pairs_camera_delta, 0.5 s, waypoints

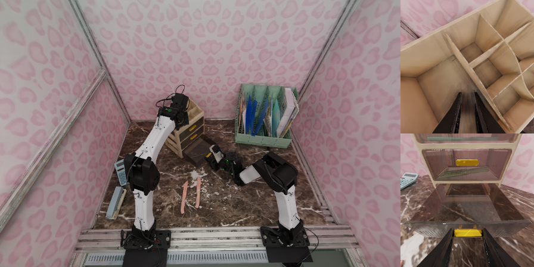R 53 131 967, -69 -32 65, 69 -56 46, 49. L -117 -67 892, -9 1 100, 98 -15 9, 23. Camera 884, -1 -64 -77

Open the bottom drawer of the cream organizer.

R: position x=-2 y=+0 z=-3 rotation rx=+0.1 ry=-0.5 rz=-0.6 grip=+27 | L: position x=-2 y=+11 z=+9 rotation rx=-2.7 ry=-0.3 rz=+0.2 grip=-1
